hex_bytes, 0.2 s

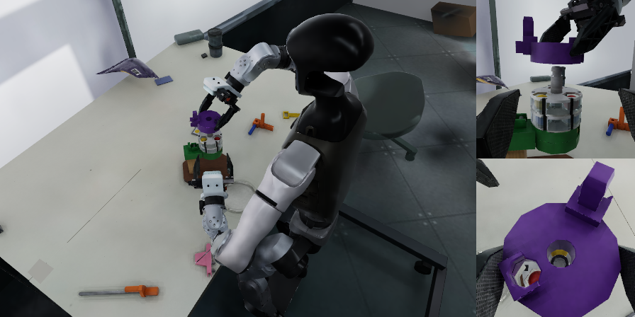R -78 603 636, -61 63 -49, -64 -1 77, 68. L -63 634 529, -6 -29 95, 100 0 6, 69. Camera 825, 0 77 64, 100 0 0

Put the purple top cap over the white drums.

7DE7E97FD7FE8007FC56F8008008008008008002B5
